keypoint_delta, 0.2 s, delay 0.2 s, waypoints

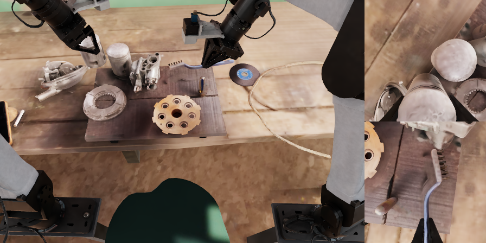R 64 420 445, -49 87 -11, -22 1 98, 7. L -236 381 473, 29 93 22, 62 -2 -78, 57. Camera 559, 0 85 53, 100 0 0

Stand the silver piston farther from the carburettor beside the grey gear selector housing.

R497499522491501531503501518 L495500523488501528494500491
